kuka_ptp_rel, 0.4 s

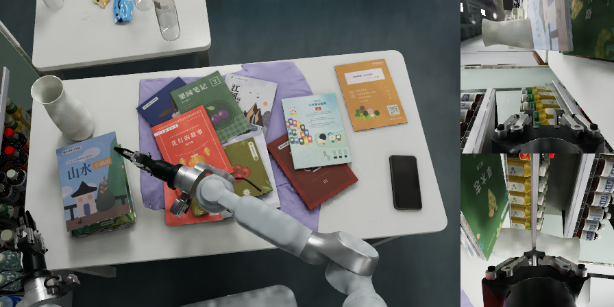R joints -24 78 -28 74 -60 2 -2, 616 212 123, 61 79 -10, -1 14 99, 5. L joints 92 -49 -40 -108 48 18 -2, 500 464 108, 96 21 -17, -17 -3 -99, 30. Camera 185 -4 1133, 33 -7 -94, -20 -98 0

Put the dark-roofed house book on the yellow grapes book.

R: PTP_REL {A1 0.72, A2 1.11, A3 -3.59, A4 -3.88, A5 1.08, A6 -1.62, A7 3.68}
R: GRIP(0.0)
L: GRIP(30.5)
